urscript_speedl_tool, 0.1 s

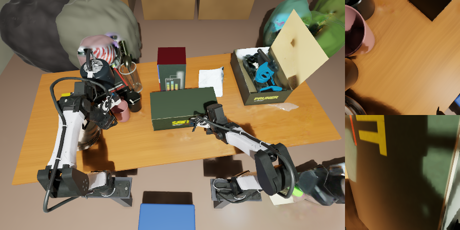R 171 880 526, -8 69 72, -6 -72 69, 92. L -286 758 444, 29 91 30, 75 -2 -66, 52. Camera 978, -2 85 52, 100 2 0

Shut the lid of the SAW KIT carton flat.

speedl(in_tool([-0.001, 0.033, -0.028, 0.00, 0.00, 0.00]), a=5) # right
rq_move(0) # right
speedl(in_tool([0.000, 0.000, 0.000, 0.00, 0.00, 0.00]), a=5) # left
rq_move(108) # left
